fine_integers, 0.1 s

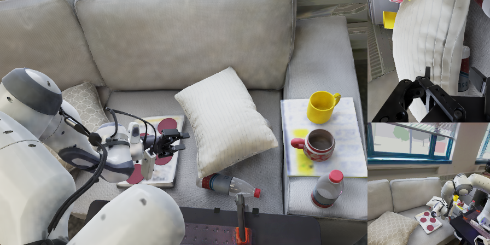R 467 108 142, 39 -79 -48, -23 42 -88, 62. Camera 0 -212 1069, 48 30 -82, 15 -95 -26
46665,10834,14171,-6000,24484,-14637,6226

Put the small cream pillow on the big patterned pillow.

47662,9234,12863,-5959,24665,-14574,6234
